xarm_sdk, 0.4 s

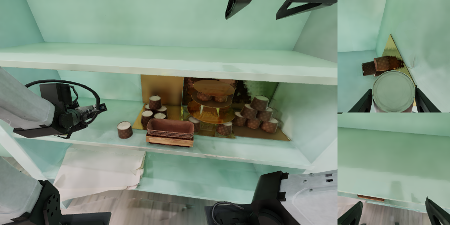R 194 -176 418, 83 -2 -55, -2 -100 2, 92. L 370 331 79, 81 33 -49, -40 -29 -87, 57. Camera -94 -4 402, 82 -6 -56, -6 -100 2
right.set_servo_cartesian([194.4, -175.8, 417.7, 178.4, -56.4, 0.3])
right.set_gripper_position(850)
left.set_servo_cartesian([369.9, 330.6, 79.4, -119.3, -5.9, -64.4])
left.set_gripper_position(526)

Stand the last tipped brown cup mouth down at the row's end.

right.set_servo_cartesian([194.5, -175.9, 418.0, 178.5, -56.5, 0.2])
left.set_servo_cartesian([390.5, 332.4, 82.5, -118.6, -27.7, -61.9])
left.set_gripper_position(514)
